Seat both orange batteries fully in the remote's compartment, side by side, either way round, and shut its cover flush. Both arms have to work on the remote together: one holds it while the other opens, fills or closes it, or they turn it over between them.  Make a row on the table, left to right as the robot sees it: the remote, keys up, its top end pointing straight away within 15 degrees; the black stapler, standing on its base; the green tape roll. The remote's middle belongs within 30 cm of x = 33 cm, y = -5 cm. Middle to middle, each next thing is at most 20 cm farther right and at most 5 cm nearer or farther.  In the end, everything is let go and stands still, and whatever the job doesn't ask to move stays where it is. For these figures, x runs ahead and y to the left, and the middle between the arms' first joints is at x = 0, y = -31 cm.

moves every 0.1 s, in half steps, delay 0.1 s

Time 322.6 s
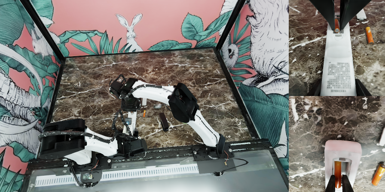C559 R477708354496600506600504499009 L478712328506559580600501493048

R496508522519508516500
R496508522519508516500
R496508522519508516500
R496508522517508511500
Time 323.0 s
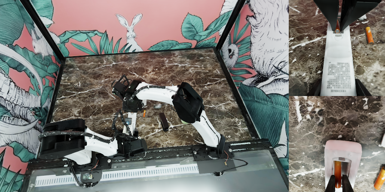C559 R478708354489599510599512499009 L478712328506559580600501493048

R496508522515508509500
R496508522514508505500
R496508522514508505500
R496508522512508503500
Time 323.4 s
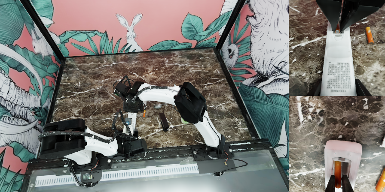C559 R477708354485598511599515498009 L478712328506559580600501493048

R496508522512508503500
R496508522512506503500
R496508522512506503500
R496508522512508503500
R496508522512506503500
R496508520512506503500
R497508518512506503500
R495508514512506503500
R495510510512506503500
R494510505512508503500
R494510501512508503500
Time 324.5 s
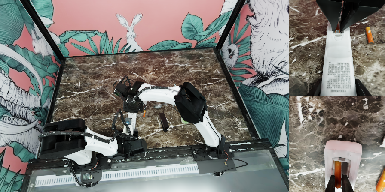C559 R477708354485598512599515498009 L478712328506559580600501493048

R494510499512506503500
R492510497510506503500
R492510497508504503500
R492510497508504503500
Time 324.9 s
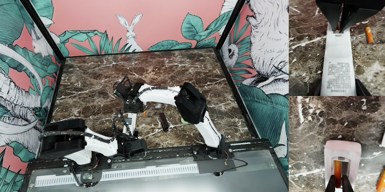C559 R478708354485598514599515497009 L478712328506559580600501493048

R492510497506504502500
R492510497506504502500
R492510497506504502500
R492510497506504502500
R492510497506504502500
R492510497506504502500
R492510497506504502514
R492510497506504502500
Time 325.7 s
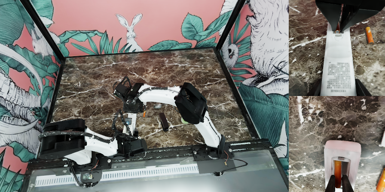C559 R478708354486598515599515497011 L477712328506559580600501493048

R490508497506502504496
R490508495504502504500
R490508495504502504500
R493510493
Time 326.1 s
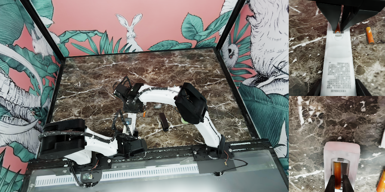C559 R478708354485598516599515497010 L477712328505559580600501493048

R493508493
R493508493
R493508493
R494508496
R497496494500500502500
R501486494498500500500
R499474492493502491500
R499462490486504481500
R497460488482506474500
R501460486480506472500
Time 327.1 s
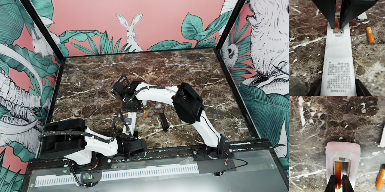C559 R477707355492599512600509496010 L477712328505559581600501493048

R503468484486506481500
R506476480491504489500 L504500498
R512484475493502493500 L504500498
R517492465491500491500 L504500500
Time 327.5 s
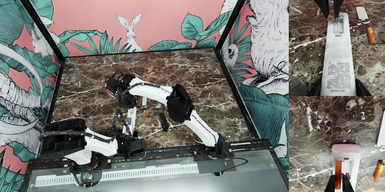C559 R474703358498600509600503493010 L477712329505559581600501493048

R515494461489500491500 L504500498
R513494461489500491500 L504500498
R513494467491500493500 L504500498
R506494470492498495500 L504500498
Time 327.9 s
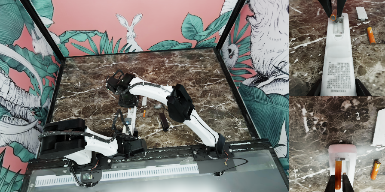C559 R476703357500600509600500492010 L477712329505559581600502493048

R502496476492498497500 L504500498
R501496484 L504500498
R501496494 L504500498
L504500498
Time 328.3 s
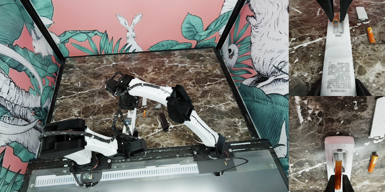C559 R477702354503600505600498492010 L477712329505559581600502493048

L504500498
L504500498
L504500498
L504500498
R498498502502500502495 L504500498
R498498502502500502495 L504500498
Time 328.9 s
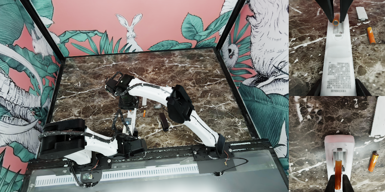C559 R477702353502600504600498492010 L477712329505559581600502493048

R498498502502500502495 L504500498
R500498502502500500495 L504500498
R502500500502500500495 L504500498
R502500498500500500505 L504500498
R502502496498498500500 L504500498
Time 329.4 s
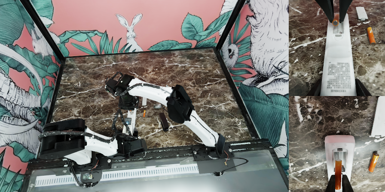C559 R477703353502600504600498492009 L477712329505559581600502493048

R497500494498496502500 L504500498
R497504488494496503500 L504500498
R497504488494496503500 L504500498
R497502488496494504500 L504500498
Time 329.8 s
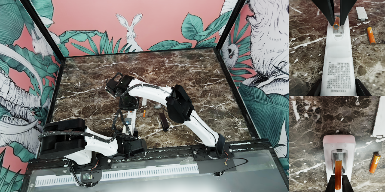C559 R477704353502600503600498492009 L477712329505559581600502493048

R495498494498494504500 L504500498
R496498496498494504500 L504500498
R496500498500494504500 L504500498
R496506498500492504500 L504500498
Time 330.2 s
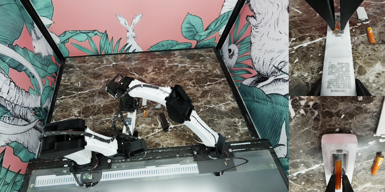C559 R477706352502600502600498493009 L477712329505559581600502493048

R498504498500492502500 L504500498
R502504496498492500500 L504500498
R502504496498494500500 L504500498
R502504496498494500500 L504500498
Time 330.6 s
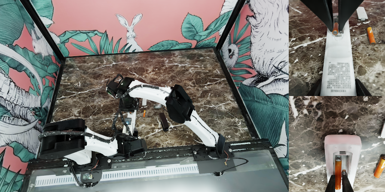C559 R476707352501600502600500495009 L477712329505559581600502493048

R502504494 L504500500
R502504494 L504500498
R504504494 L504500498
R504504494 L504500500
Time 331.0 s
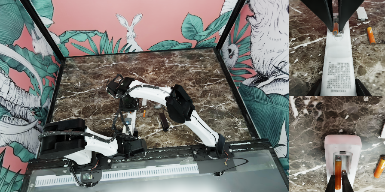C559 R476707352500600502600500495009 L477712329505559581600502493048

R504504494 L504500500
R502504496 L504500498
R502504496 L504500498
R500504496 L504500500
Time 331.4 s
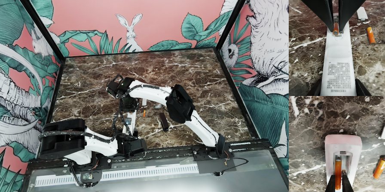C559 R476707352500600502600500497009 L477712329505559581600502493048

R500504498 L504500500
L504500498
L504500498
L504500500
L504500500
L504500498
L504500498
L504500500
R502502500 L504500500
R502502502500500498500 L504500498
R501502508504500498500 L504500498
R501502512 L504500500
R502502518508498499500 L504500500
R500502522508496499500 L504500500
R500502528510496501500 L504500498
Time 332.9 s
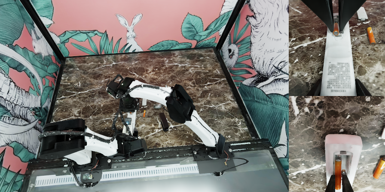C559 R476707352500600502600500498009 L477712329505559581600502493048

R501502534514498501500 L504500498
R501502538514498501500 L504500500
R503502540516500499500 L504500500
R503502540516500499500 L504500498
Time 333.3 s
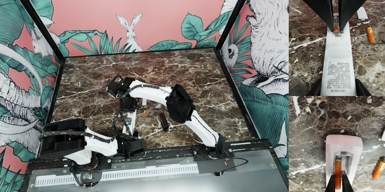C559 R476707353500600502600500500009 L477712329505559581600502493048

R503502536516502499500 L504500498
R501504532516502501500 L504500498
R501504532518502503500 L504500498
R501506530522502506500 L504500498
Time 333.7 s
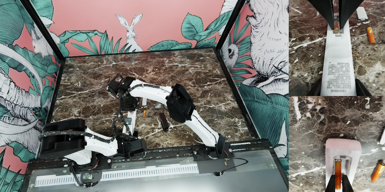C559 R477707354500600503600500500009 L477712329505559581600502493048

R501506532523504508500 L504500500
R499508532525504510500 L504500500
R499508532525506510500 L504500498
R499510532527506512500 L504500498
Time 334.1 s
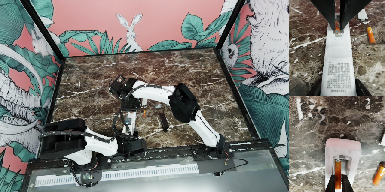C559 R477707354494600507600506501009 L477712329505559581600502493048

R499510532527508512500 L504500498
R499510532525508512500 L504500500
R497510530523510510500 L504500500
R498510524522510506500 L504500498
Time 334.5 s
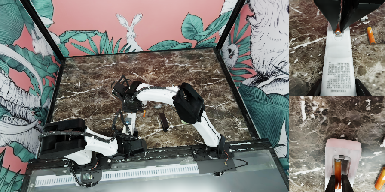C559 R477708353488598512599512501009 L477712329505559581600502493048

R498510518520510504500 L504500498
R499510516518508502500 L504500498
R501510514516508499500 L504500500
R501510514514508499500 L504500500
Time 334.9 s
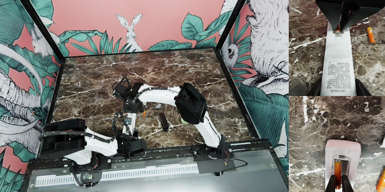C559 R477708354485598516599515500009 L477712329505559581600502493048

R501512514512508499500 L504500498
R501510514512506499500 L504500498
R501510514510506499500 L504500500
R501510514510506499500 L504500500
